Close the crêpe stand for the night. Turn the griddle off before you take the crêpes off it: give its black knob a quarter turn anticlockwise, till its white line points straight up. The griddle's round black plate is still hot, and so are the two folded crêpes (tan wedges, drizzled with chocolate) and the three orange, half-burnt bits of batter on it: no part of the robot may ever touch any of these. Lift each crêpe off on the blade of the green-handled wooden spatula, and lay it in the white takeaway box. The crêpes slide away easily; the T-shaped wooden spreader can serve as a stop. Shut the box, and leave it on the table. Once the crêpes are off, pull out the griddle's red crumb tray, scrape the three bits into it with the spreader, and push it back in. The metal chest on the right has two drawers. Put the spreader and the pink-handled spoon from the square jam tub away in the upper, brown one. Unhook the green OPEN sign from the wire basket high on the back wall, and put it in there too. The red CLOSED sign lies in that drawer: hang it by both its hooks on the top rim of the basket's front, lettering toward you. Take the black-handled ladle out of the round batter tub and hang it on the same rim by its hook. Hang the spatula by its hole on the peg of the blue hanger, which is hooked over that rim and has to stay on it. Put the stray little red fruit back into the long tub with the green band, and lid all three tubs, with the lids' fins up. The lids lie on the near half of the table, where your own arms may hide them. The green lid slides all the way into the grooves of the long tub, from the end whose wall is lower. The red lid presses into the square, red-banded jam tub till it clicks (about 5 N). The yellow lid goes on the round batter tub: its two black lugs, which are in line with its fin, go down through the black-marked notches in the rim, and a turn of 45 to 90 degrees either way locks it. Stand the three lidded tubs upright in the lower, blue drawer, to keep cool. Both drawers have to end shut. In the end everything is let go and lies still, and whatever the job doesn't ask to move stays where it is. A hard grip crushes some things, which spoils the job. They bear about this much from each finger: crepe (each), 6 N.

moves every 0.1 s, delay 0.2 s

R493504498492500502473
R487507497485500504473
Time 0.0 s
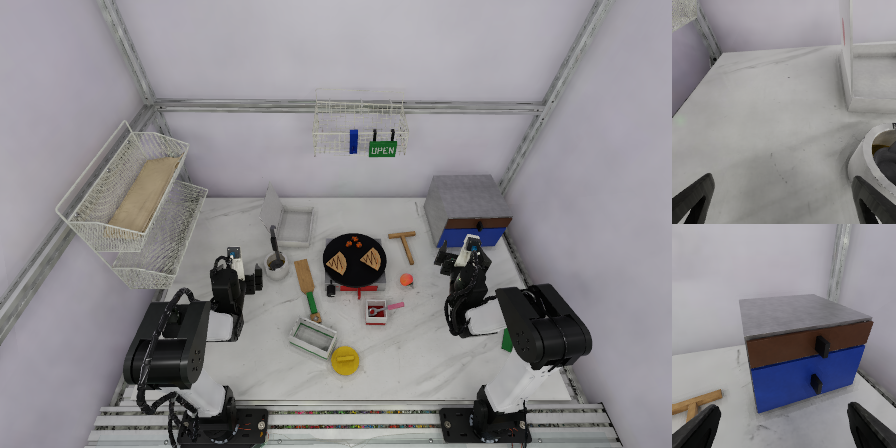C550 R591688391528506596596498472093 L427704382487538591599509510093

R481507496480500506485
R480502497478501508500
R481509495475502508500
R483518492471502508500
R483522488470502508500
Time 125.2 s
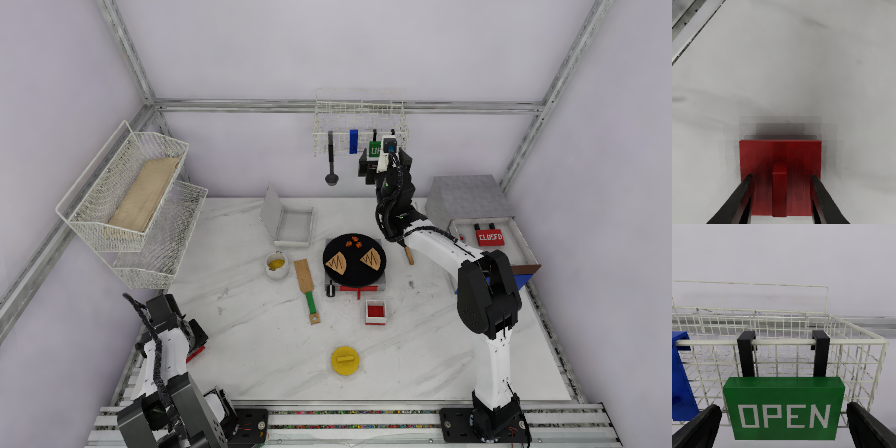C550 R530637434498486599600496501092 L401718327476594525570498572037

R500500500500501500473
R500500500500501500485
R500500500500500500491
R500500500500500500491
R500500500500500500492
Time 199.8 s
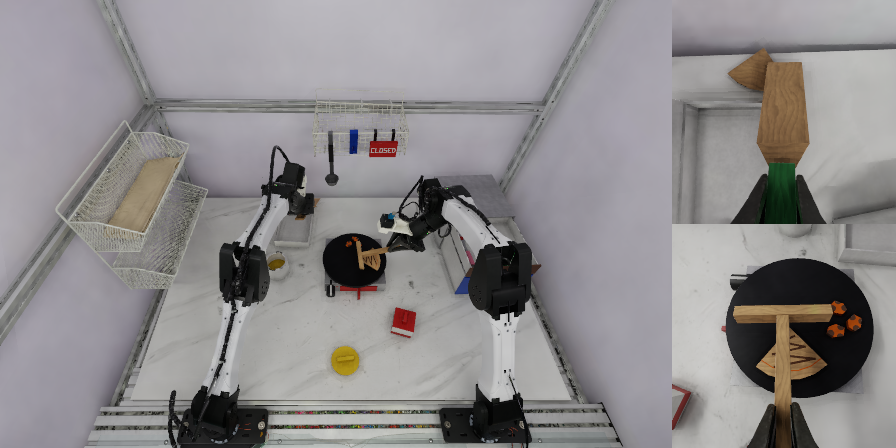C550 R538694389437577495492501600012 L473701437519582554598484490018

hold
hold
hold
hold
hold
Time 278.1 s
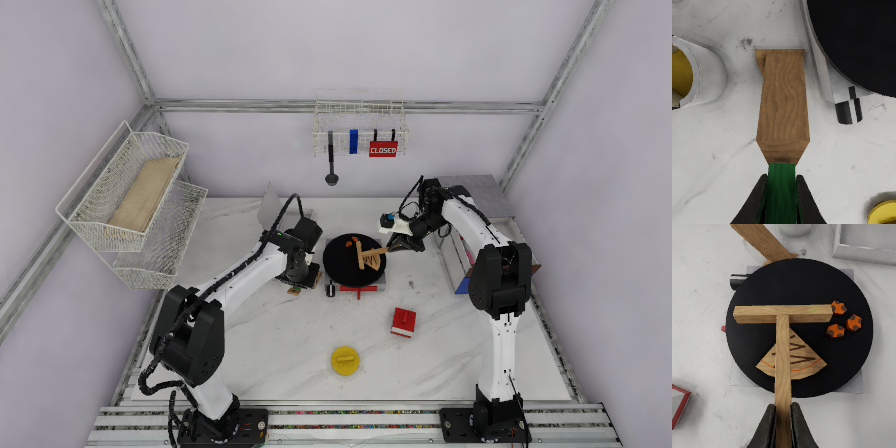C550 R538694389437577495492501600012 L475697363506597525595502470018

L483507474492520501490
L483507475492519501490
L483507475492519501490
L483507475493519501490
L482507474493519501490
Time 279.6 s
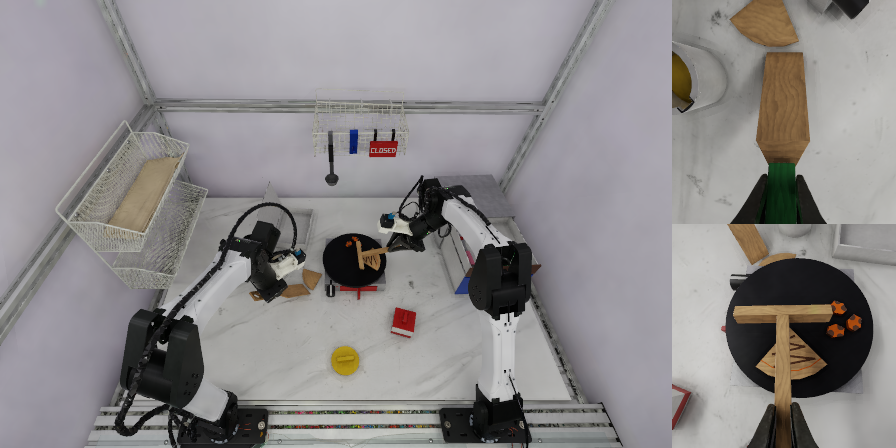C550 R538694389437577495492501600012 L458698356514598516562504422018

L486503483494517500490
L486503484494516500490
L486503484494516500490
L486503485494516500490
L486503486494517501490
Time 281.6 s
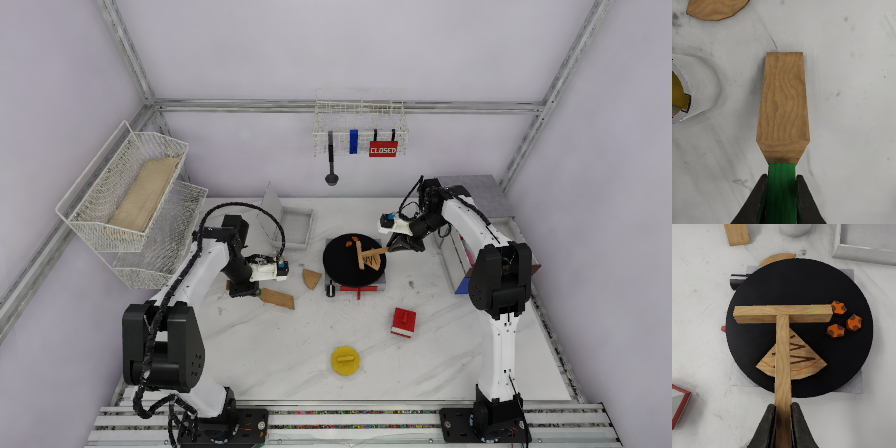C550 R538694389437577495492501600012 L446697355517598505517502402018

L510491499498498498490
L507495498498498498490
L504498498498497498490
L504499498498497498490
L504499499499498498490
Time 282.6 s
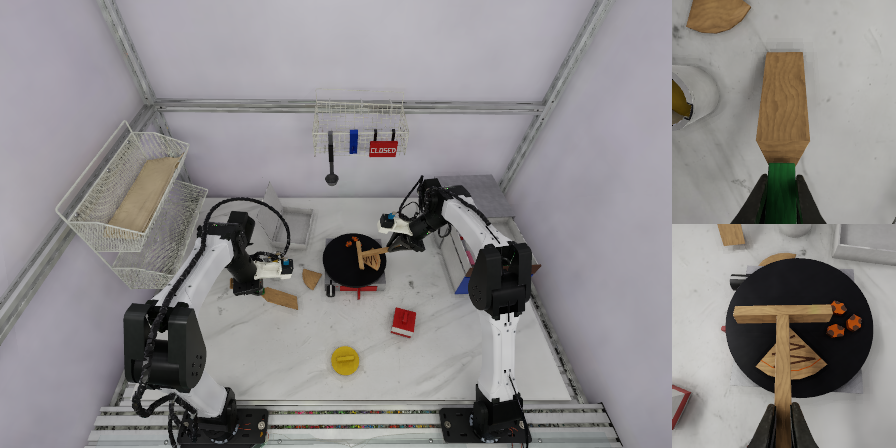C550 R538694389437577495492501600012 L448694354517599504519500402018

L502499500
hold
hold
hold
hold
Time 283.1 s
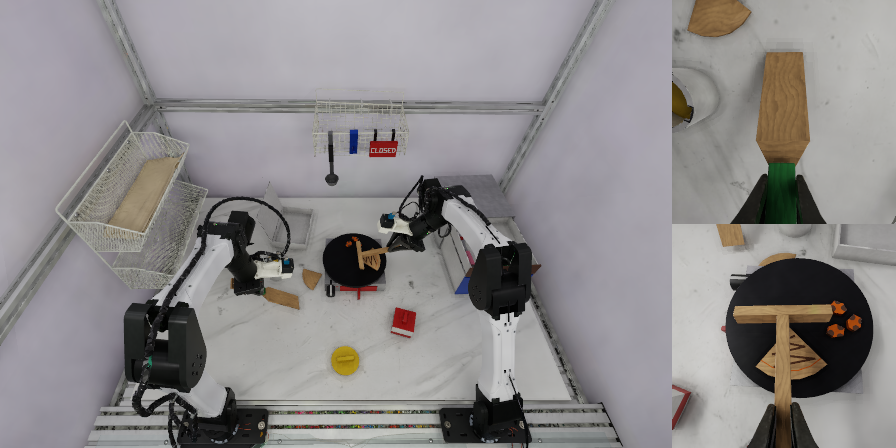C550 R538694389437577495492501600012 L449694354518598503519500402018

hold
L503493503500494500490
L507487506500487500490
L512485509500480500490
L514488510499475500490
L514495509498474501490
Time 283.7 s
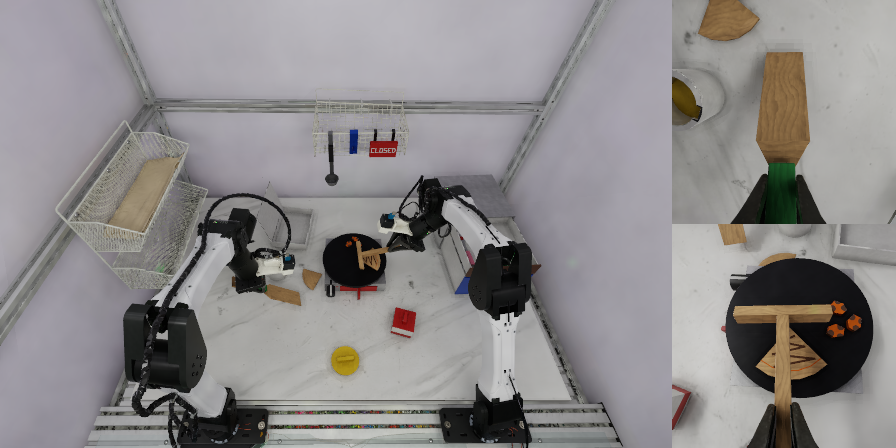C550 R538694389437577495492501600012 L451690356519598507526501404017

L512500510497473501490
L510502511498473502490
L509502512499473502490
L509501515501473503490
L510500517502473502490
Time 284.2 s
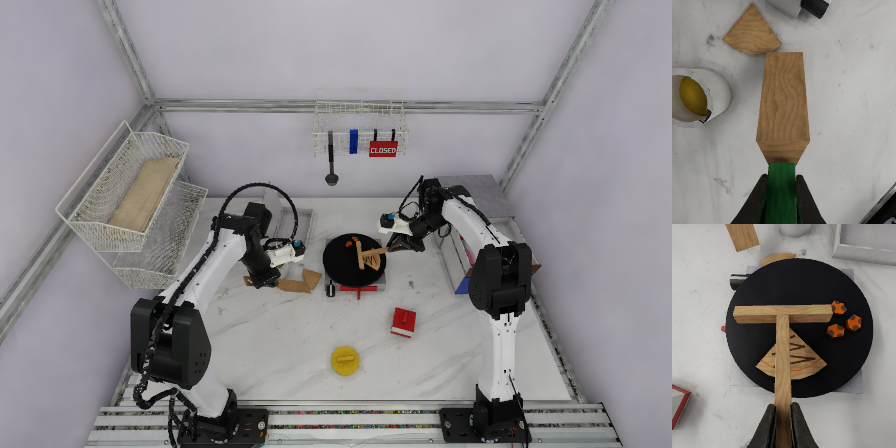C550 R538694389437577495492501600012 L459689358518598507552496415018

L511499519502473502490
L511500519502472502490
L511499519502472503490
L511500519502472503490
L511500519503472503490
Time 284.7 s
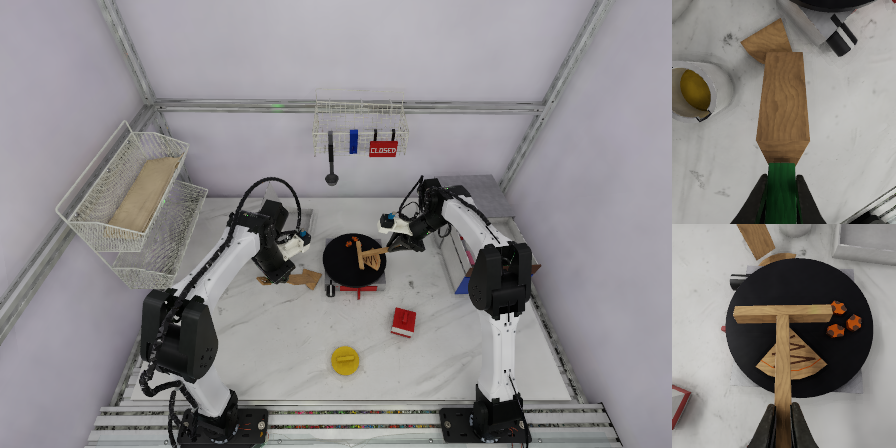C550 R538694389437577495492501600012 L465689362514598510575496434018

L510500519503471503490
L511503518503472502490
L511505518503474502490
L507505514503480502490
L504506512503486503490
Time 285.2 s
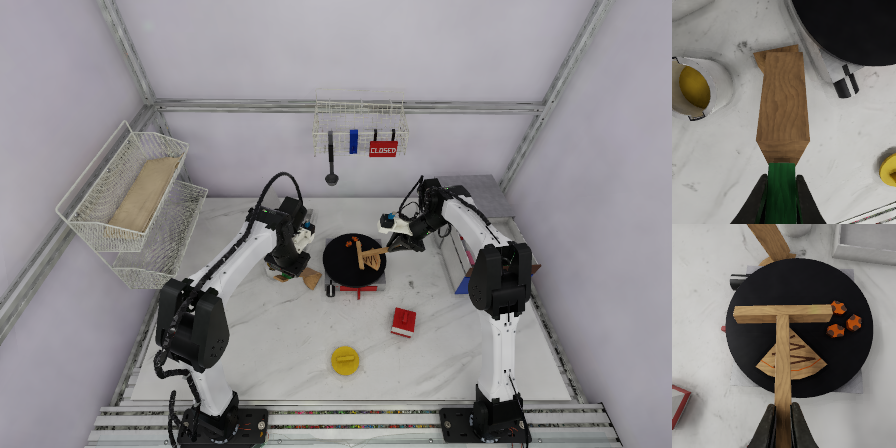C550 R538694389437577495492501600012 L472690366510599512591495459018

L502506511504490503490
L502507511504494503490
L501506510505496502490
L500507509504497502490
L499509508504497503490
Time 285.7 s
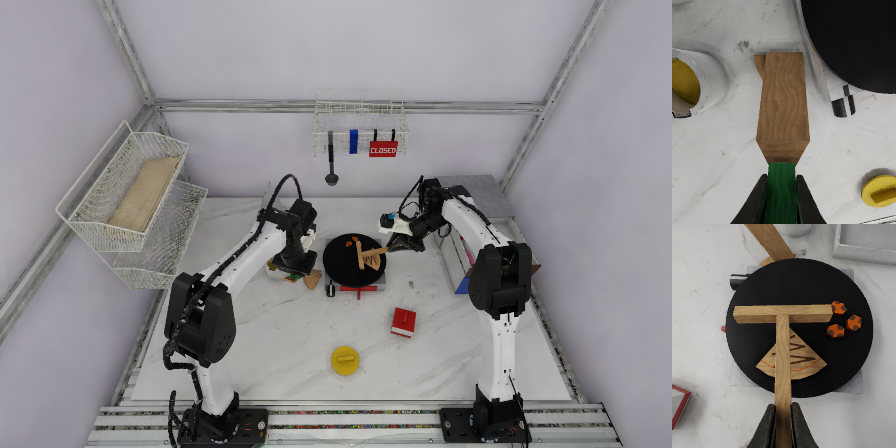C550 R538694389437577495492501600012 L475693367509599513595496469018

L499512505503498503490
L500514504502498504490
L498512504502499504490
L497508505502499504490
L495507505502498503490
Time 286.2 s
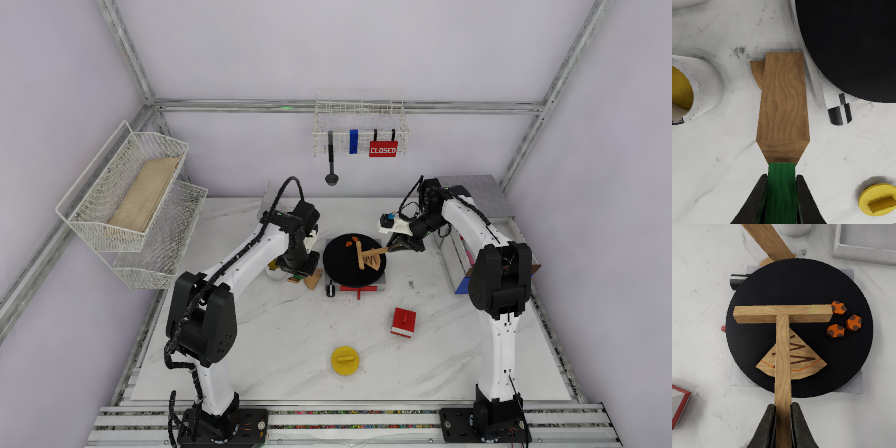C550 R538694389437577495492501600012 L477694368509599514595495469018

L494506504502498504490
L494506504502498504490
L494506504502499504490
L495506503502499503490
L497504503
L498502502
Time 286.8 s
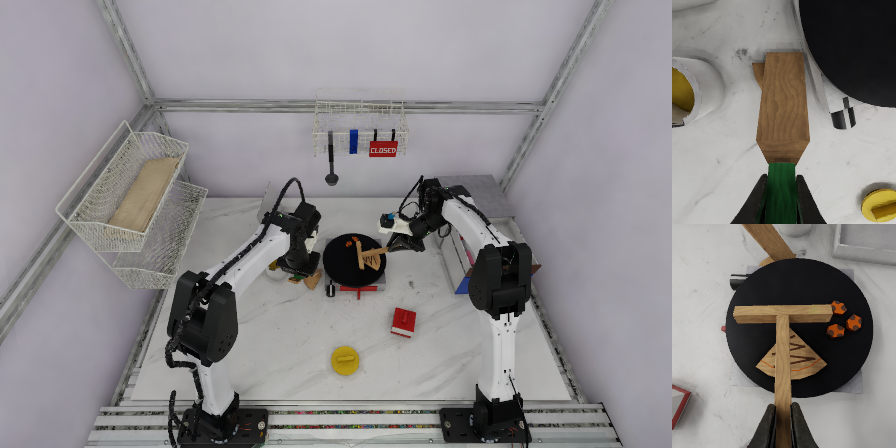C550 R538694389437577495492501600012 L476695369507599516595498470018

hold
hold
hold
hold
hold
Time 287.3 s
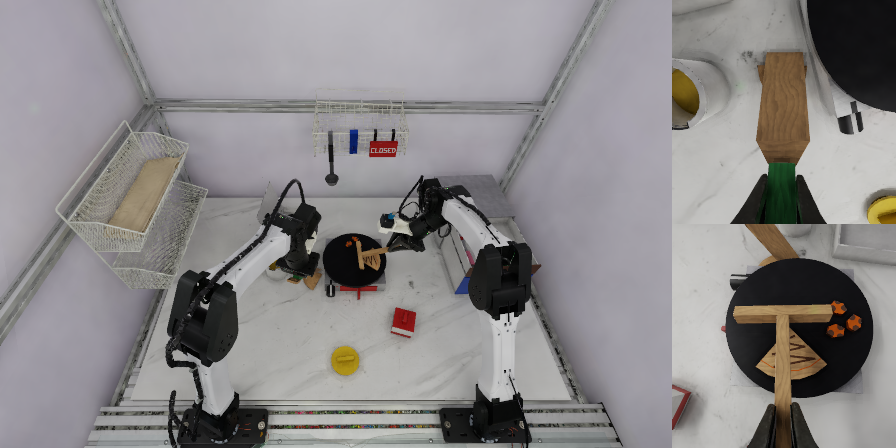C550 R538694389437577495492501600012 L476696369506598517596499471018

L500503499
L500506498
L500508498
L501508499
L500507498
L499506496
L499505495
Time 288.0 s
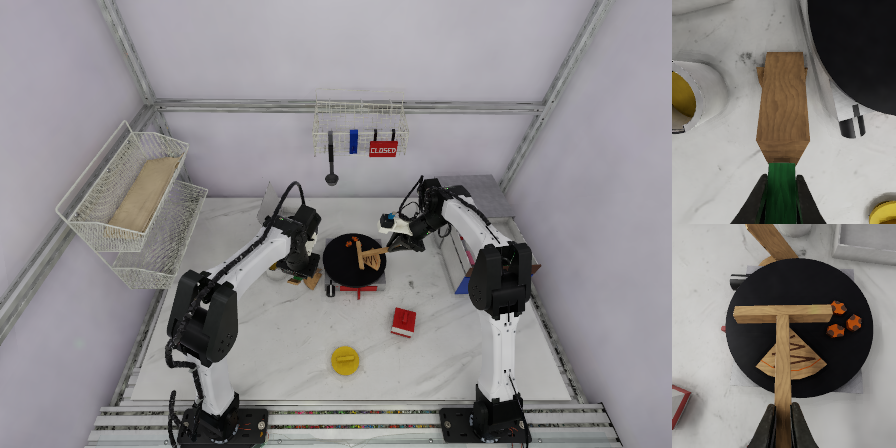C550 R538694389437577495492501600012 L476698370507598518596499471018

L499505495
L498505491
L497505489
L496505486497500501490
L495505484496500501490
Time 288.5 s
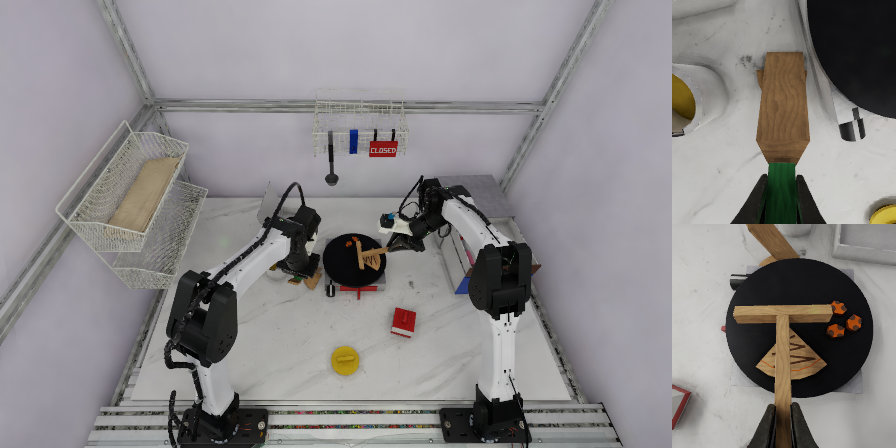C550 R538694389437577495492501600012 L476698370507598520596499471018

L495504482496500501490
L494504481496500501490
L494503479495500501490
L493503477494501502490
L493502475493501502490
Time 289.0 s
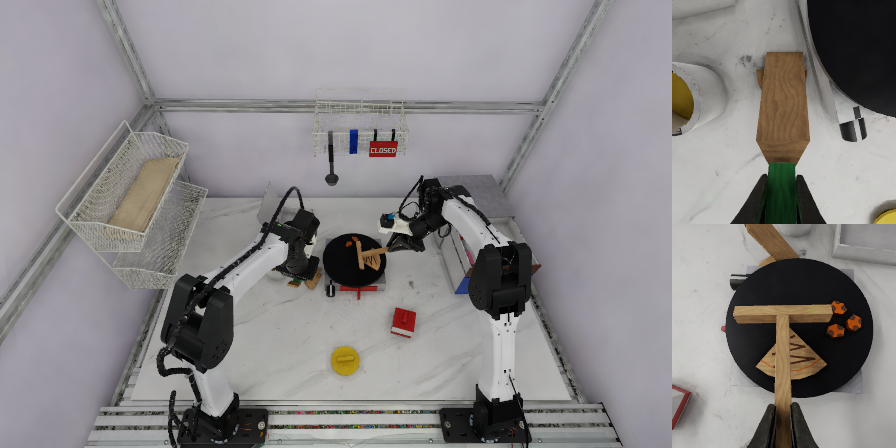C550 R538694389437577495492501600012 L475699369508597523596499471018

L492502474493501502490
L492502474493501502490
L491503474493502502490
L490502475493504502490
L489503475493506502490
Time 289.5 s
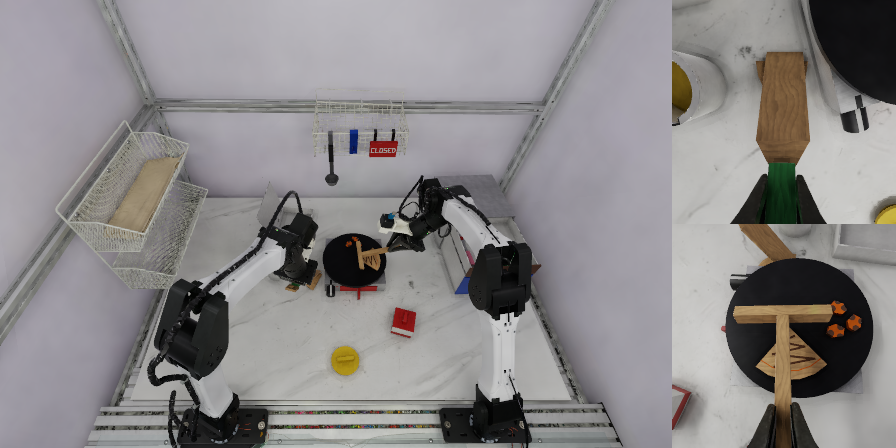C550 R538694389437577495492501600012 L475699366508597523596499471018

L488502476493508502490
L487503476493510503490
L487503476493511503490
L487503477493512502490
L486503476493512502490
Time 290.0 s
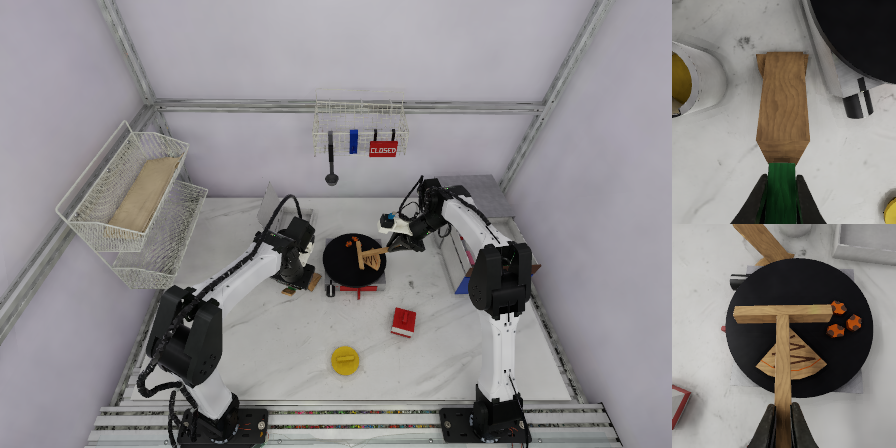C550 R538694389437577495492501600012 L473699363508597523594501465018

L486503476492512502490
L486503477492512502490
L486504477492513502490
L486504476492513503490
L486504475492513503490
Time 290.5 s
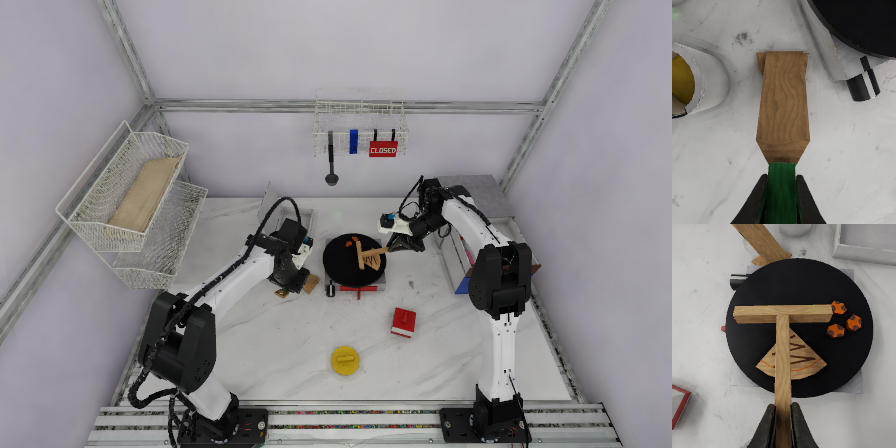C550 R538694389437577495492501600012 L470699362510597523589501455018

L486504476492513503490
L485504475492513503490
L485504475492513503490
L485505475492512503490
L485505476492512503490
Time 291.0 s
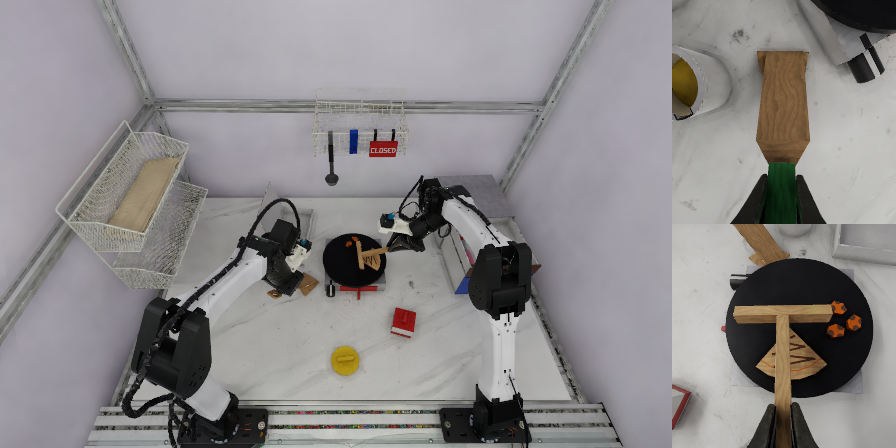C550 R538694389437577495492501600012 L466698360512597522583502445018

L484505476491513503490
L484505476491513503490
L484505475491513503490
L484505474491513503490
L484504474491513503490
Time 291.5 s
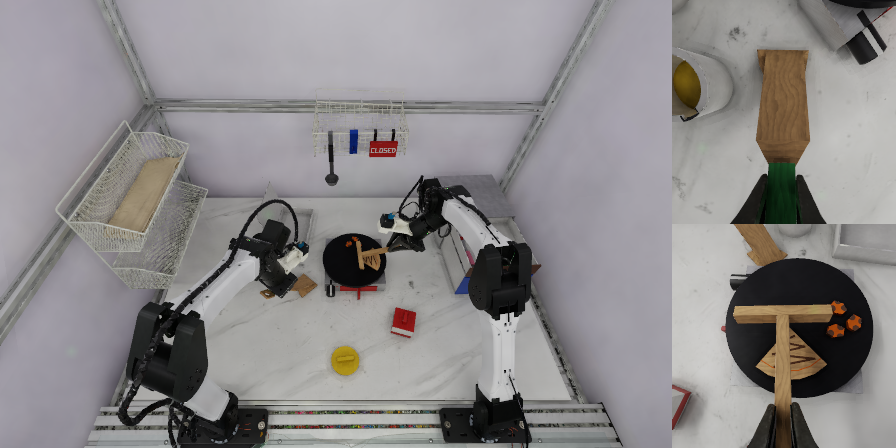C550 R538694389437577495492501600012 L463698360514597521576503436018

L487505475491510503490
L490505475491507503490
L492505476491505503490
L492505477491504503490
L494503479491504503490
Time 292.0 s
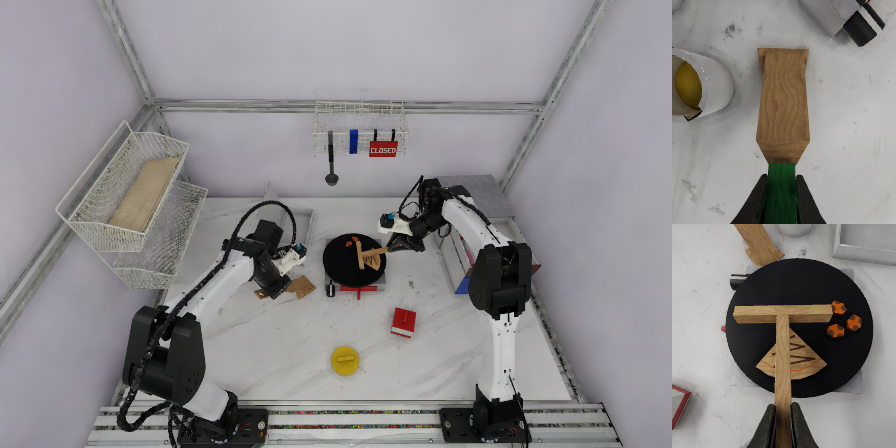C550 R538694389437577495492501600012 L461698359516597520571503430018

L496500480491503503490
L498498482491502503490
L499496484491502503490
L498497486492501503490
L499498489494501502490
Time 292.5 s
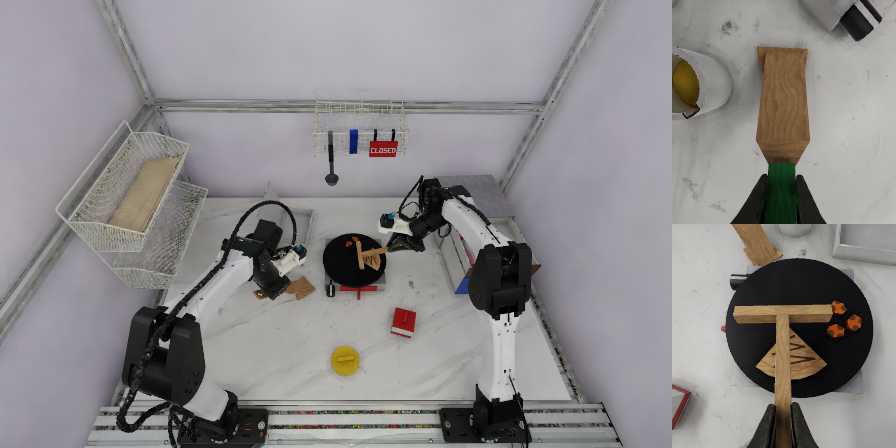C550 R538694389437577495492501600012 L461697357515597518570502429018

L499500492495501502490
L499500492495501501490
L499500492495501501490
L499500492495501501490
L500500493496501501490
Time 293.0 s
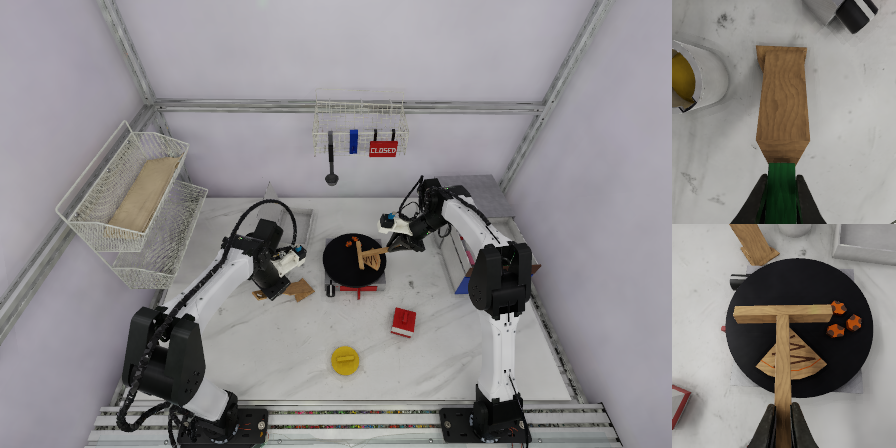C550 R538694389437577495492501600012 L460697356514598516570502429018

L500501494496501501490
L500502495497501501490
L500502496
L500503496
L500503496
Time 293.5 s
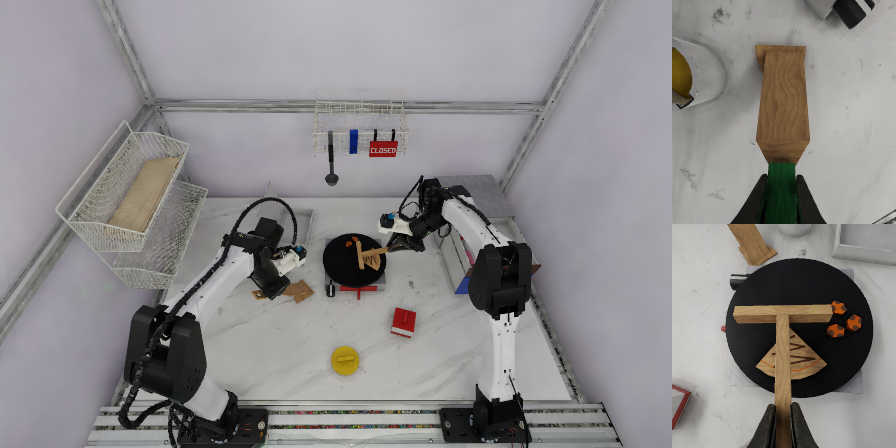C550 R538694389437577495492501600012 L460696356513598514570501428018

L500503496
L499502497
L499502497
L499502497
L499502497
L499502497
L499502497
L499502497
L499502497
L499502498
L499502498
L499498498
L499495498
L501494500
L502492502498500501490
L504492507498501501490
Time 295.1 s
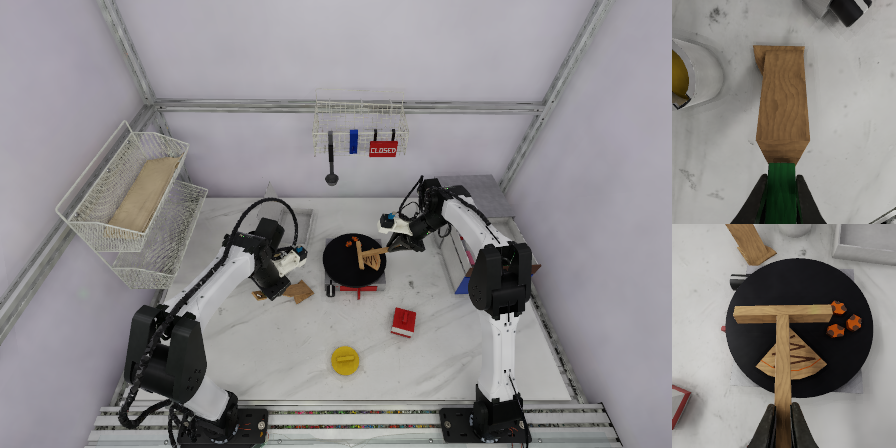C550 R538694389437577495492501600012 L460696355513598513569500428018

L506492510499501502490
L507492512
L507492513501501502490
L506491515501500502490
L507491516502500502490
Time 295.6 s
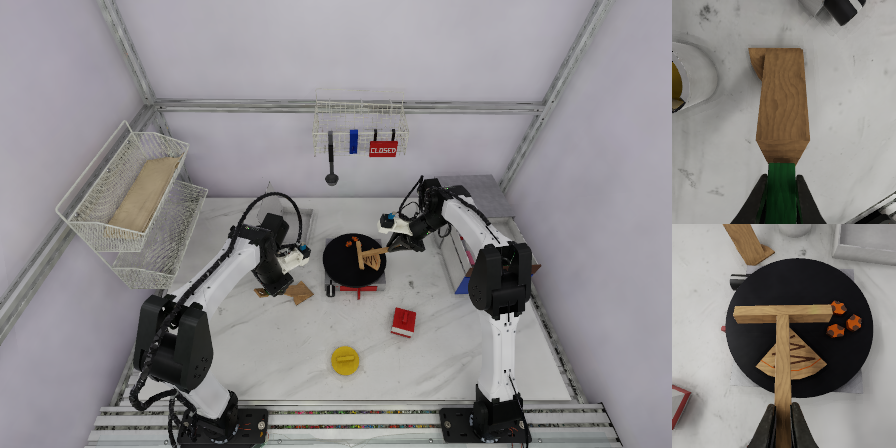C550 R538694389437577495492501600012 L462695356511599507568497426018

L506493517503500502490
L507493521506500501490
L507496520506499500490
L506500519507499499490
L506503518507499499490
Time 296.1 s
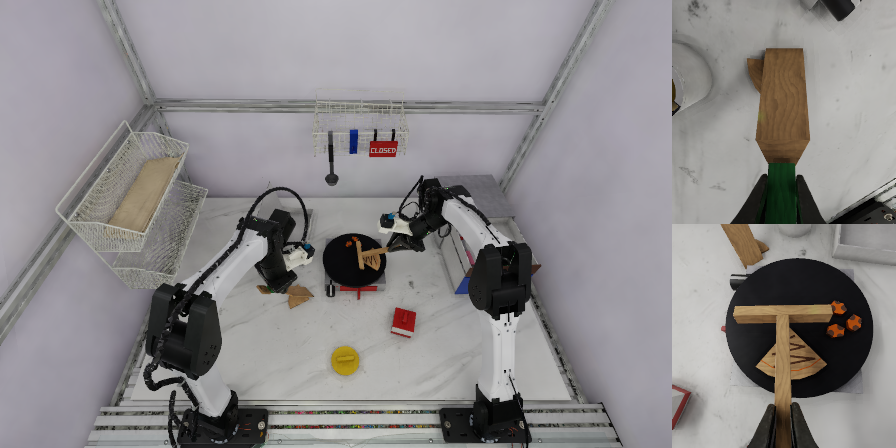C550 R538694389437577495492501600012 L463695356507600501566496425018

L505505518508499499490
L505508518508499499490
L505510518508499498490
L506510518507499498490
L506509519507499499490
L505509519506499499490
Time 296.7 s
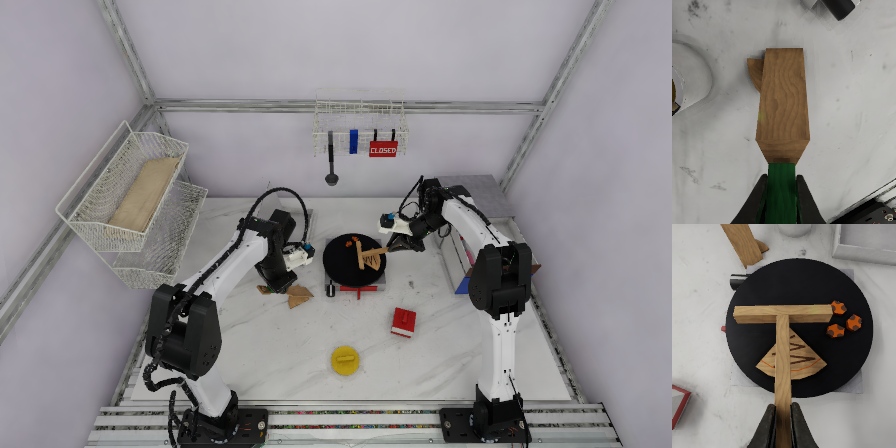C550 R538694389437577495492501600012 L463695356507600502566496425018

L505509519506499499490
L503509517506499499490
L501509515506499499490
L499509513506499499490
L497509512506499499490
L496509510506499499490
L495509509505499499490
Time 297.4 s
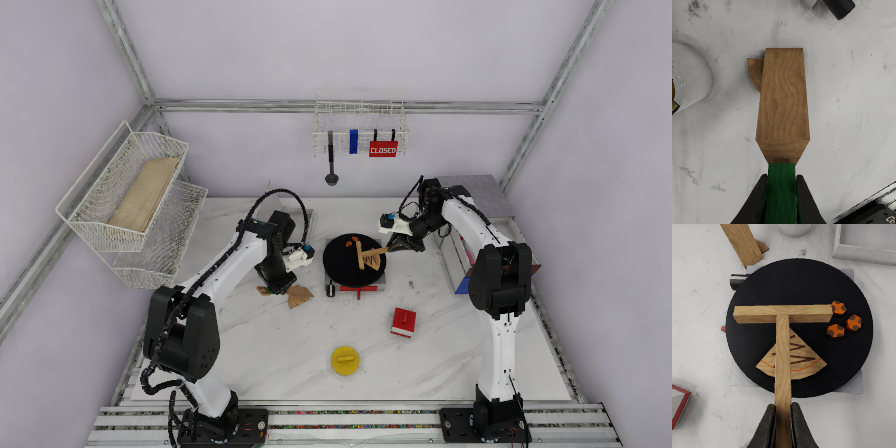C550 R538694389437577495492501600012 L463696356508600503566497425018

L494508507504499500490
L493507506503499500490
L492507504503499501490
L491507503503499501490
L489506502502500502490
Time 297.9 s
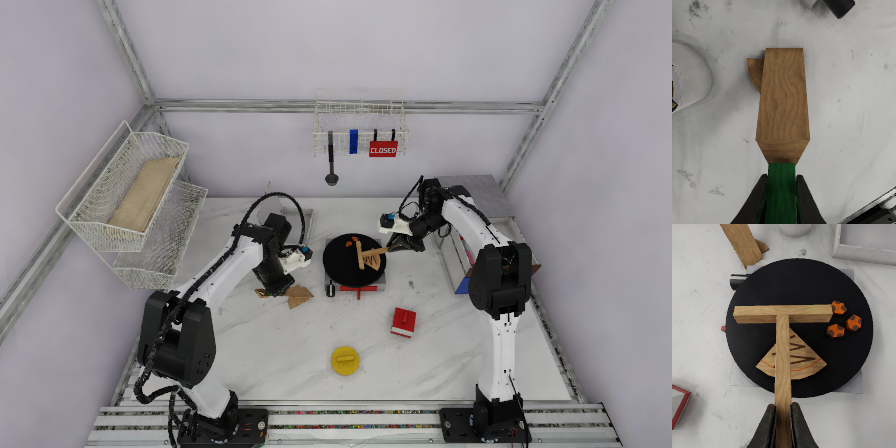C550 R538694389437577495492501600012 L462697355510599505566497425018

L487506501502500503490
L485505500501502503490
L484505499501504504490
L482504499501506504490
L481504499501507505490
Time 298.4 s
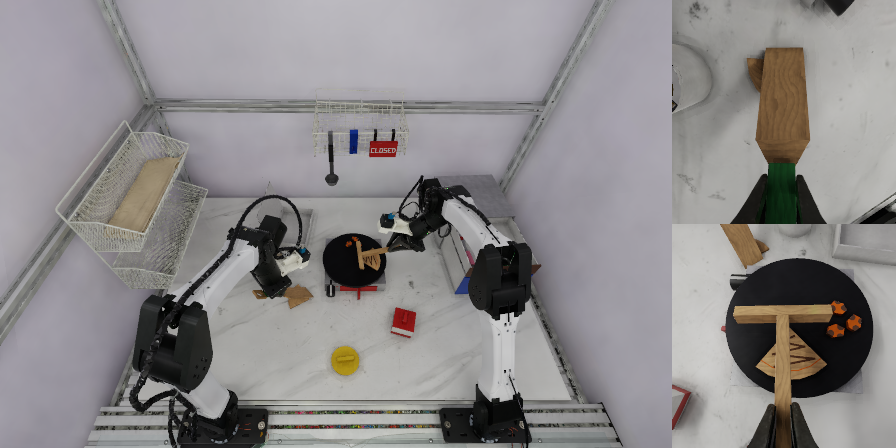C550 R538694389437577495492501600012 L461697355513599506564497423018

L480503498500509505490
L479503498500509505490
L478502497500510506490
L478502497500510506490
L479502497499511506490
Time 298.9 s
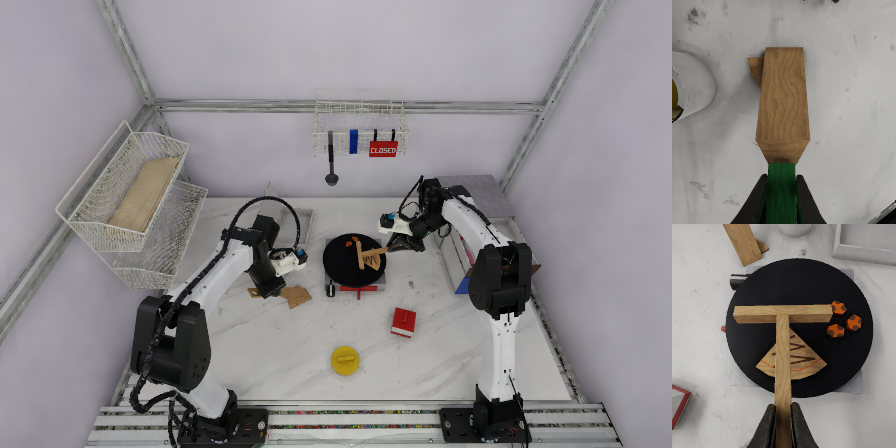C550 R538694389437577495492501600012 L458698356515599507554498416018

L479501497499511506490
L479501497499511506490
L479501498500511506490
L480501500500511506490
L480501501500512506490
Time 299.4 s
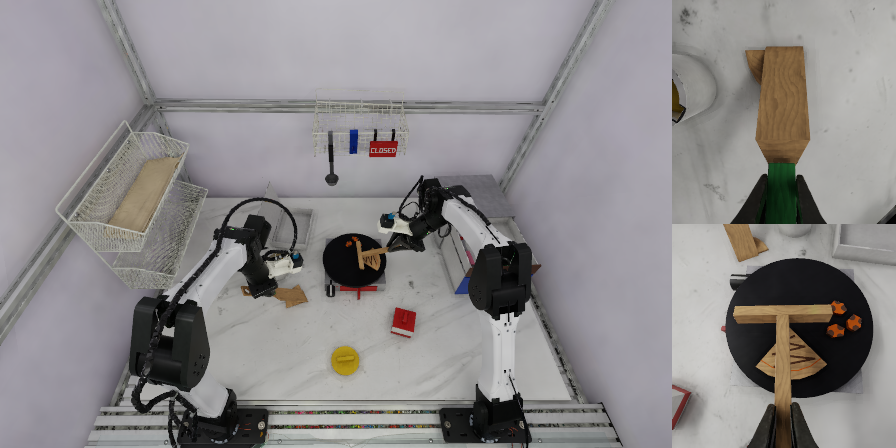C550 R538694389437577495492501600012 L454698355515599505542498409018

L481500503500512506490
L481500504500512506490
L481500504501512506490
L480500504501512506490
L480499505501512506490
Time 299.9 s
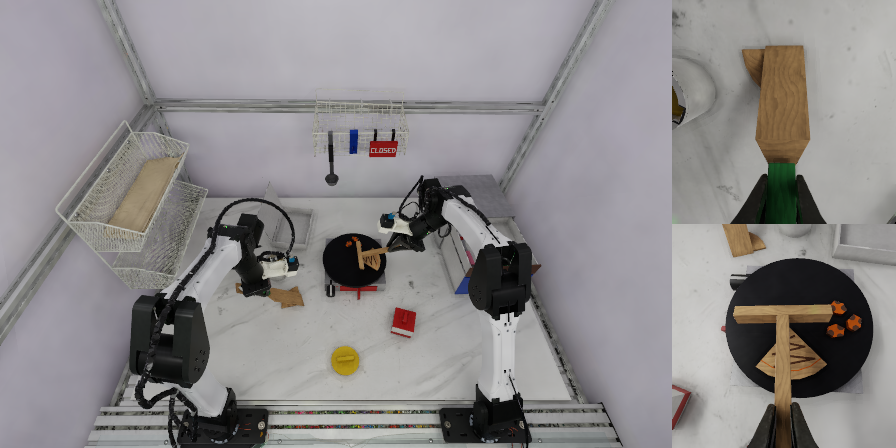C550 R538694389437577495492501600012 L450698356515599503529498404018

L481499507501512506490
L483499506502509506490
L486499505502506506490
L487498505502503506490
L488498505502501506490
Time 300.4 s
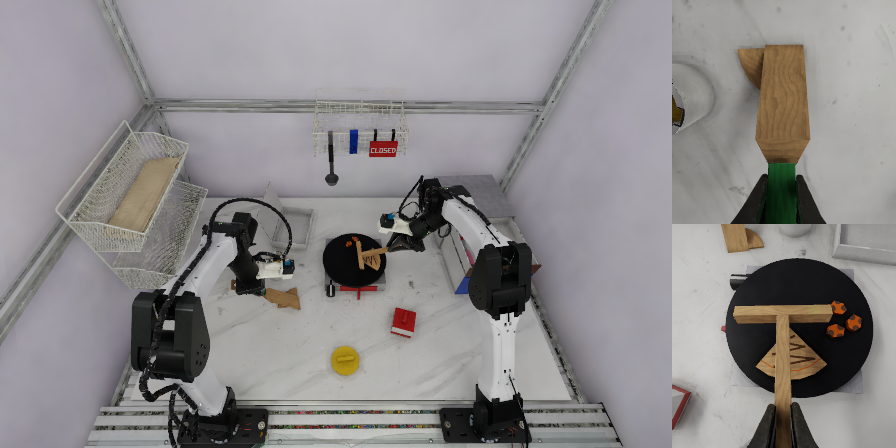C550 R538694389437577495492501600012 L448698356516599500517497402017

L491496506502501506490
L493494507503500506490
L496492508503500505490
L497490509504500505490
L498490511505499504490
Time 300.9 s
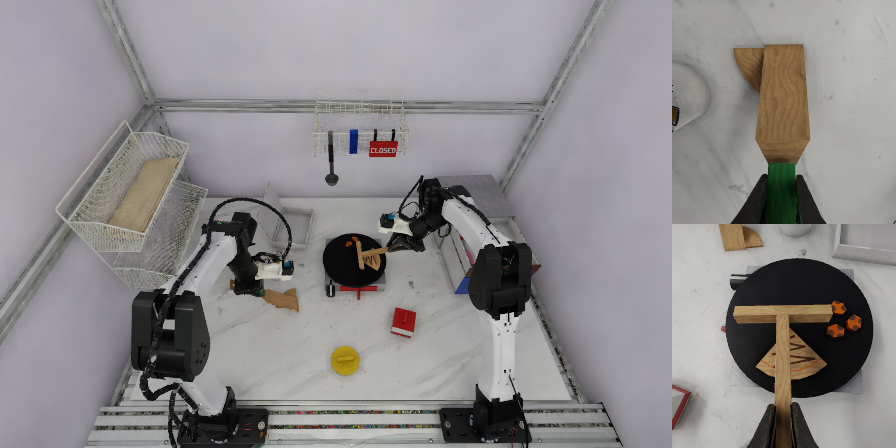C550 R538694389437577495492501600012 L447698355514599498517496401017

L498492512506499503490
L499493514506499502490
L499493515507499502490
L499493515507499502490
L499493515507499502490
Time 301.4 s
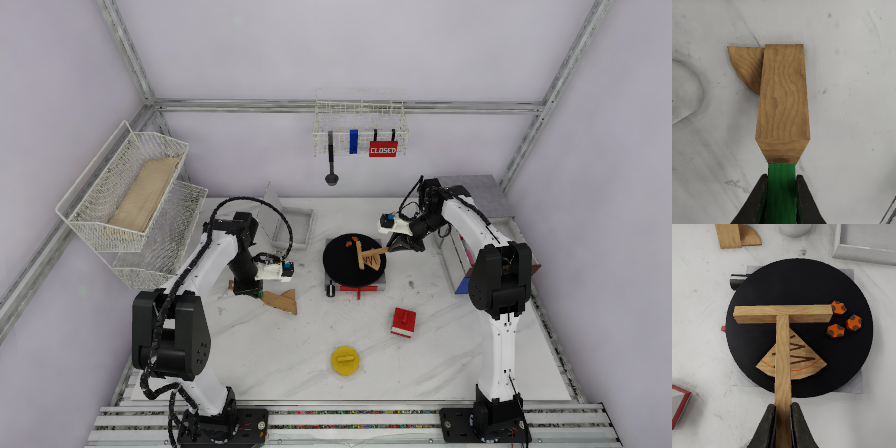C550 R538694389437577495492501600012 L447697354512599495516494401018

L499493515507498502490
L499494515507498501490
L500495514507498500490
L502496513506499498490
L503496512506499498490
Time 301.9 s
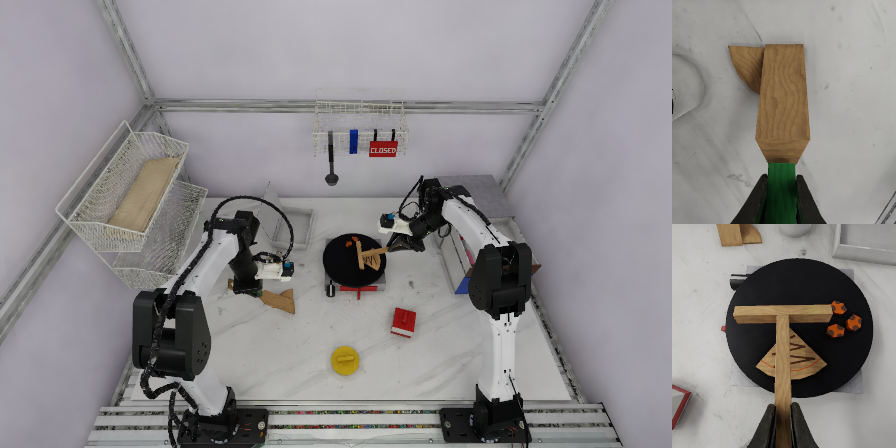C550 R538694389437577495492501600012 L446696354509600496516495401018

L503496510505499498490
L503497506503500498490
L503497503502500497490
L503498501
L504498499
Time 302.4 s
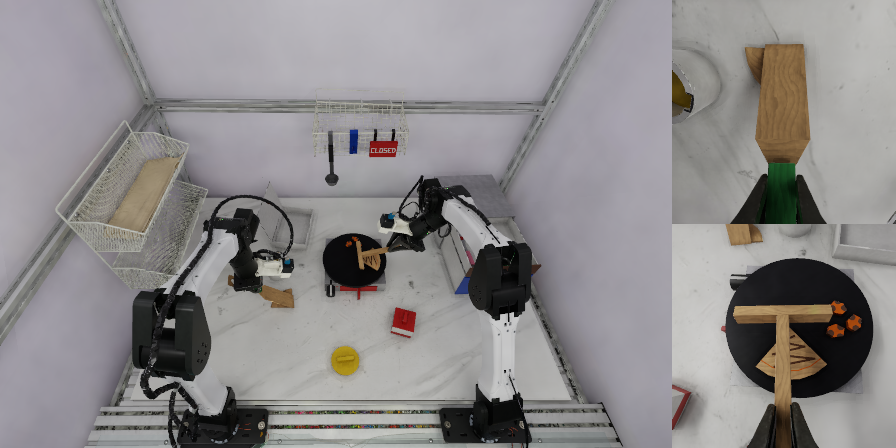C550 R538694389437577495492501600012 L445696357508600502517500402018

L504499498
L503499498
L501499498
L501499498
hold
